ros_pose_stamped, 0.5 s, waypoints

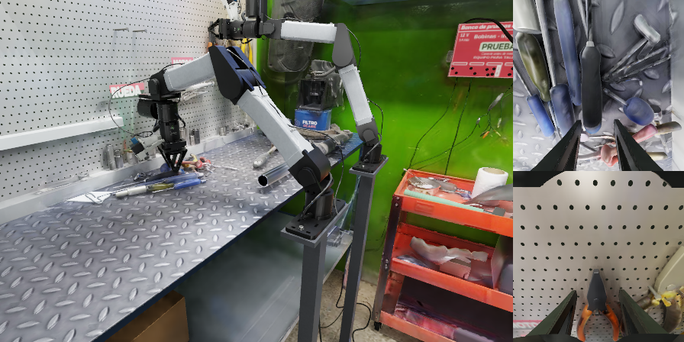R 592 -116 447, 100 1 3, 1 -100 0, 60. L 468 252 39, 2 0 -100, 92 -40 2, 44. Camera -231 826 352, 53 -77 -36, -83 -56 0
right_pose: {position: {x: 0.5924, y: -0.1161, z: 0.4466}, orientation: {x: -0.697, y: -0.004, z: -0.717, w: 0.006}}
right_gripper: {position: 0.0595}
left_pose: {position: {x: 0.4682, y: 0.2520, z: 0.0391}, orientation: {x: 0.837, y: 0.547, z: 0.005, w: 0.006}}
left_gripper: {position: 0.0440}

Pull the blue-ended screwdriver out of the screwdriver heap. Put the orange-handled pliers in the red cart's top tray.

right_pose: {position: {x: 0.6066, y: -0.1151, z: 0.4219}, orientation: {x: -0.713, y: -0.010, z: -0.701, w: -0.001}}
right_gripper: {position: 0.0601}
left_pose: {position: {x: 0.4596, y: 0.2519, z: 0.0165}, orientation: {x: 0.840, y: 0.543, z: -0.007, w: -0.004}}
left_gripper: {position: 0.0443}
